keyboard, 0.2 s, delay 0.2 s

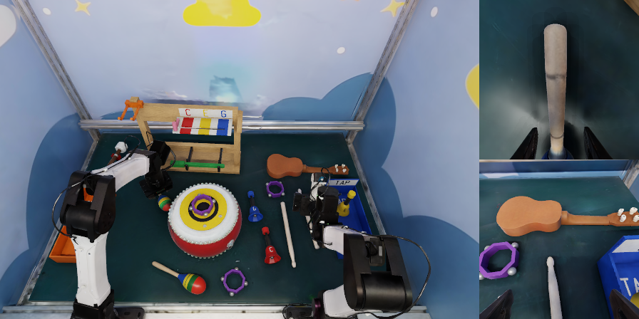R 259 812 508, 3 53 84, 100 -1 -3, 95. L -292 869 552, -9 99 15, 83 -1 56, 46. Camera 893, 1 77 64, 100 -1 0

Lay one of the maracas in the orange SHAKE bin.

-
